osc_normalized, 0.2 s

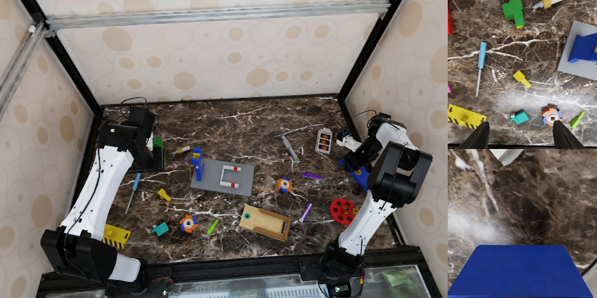R 346 -481 39, 3 4 -100, 44 -90 -2, 52. L 291 243 222, 24 1 -97, 2 -100 -1, 61. Camera -113 46 927, 54 -4 -84, -7 -100 0

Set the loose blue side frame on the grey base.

[0.001, 0.000, 0.001, -0.007, -0.003, -0.011, 0.77, 0.000, 0.000, 0.000, 0.000, 0.000, 0.000, -0.28]
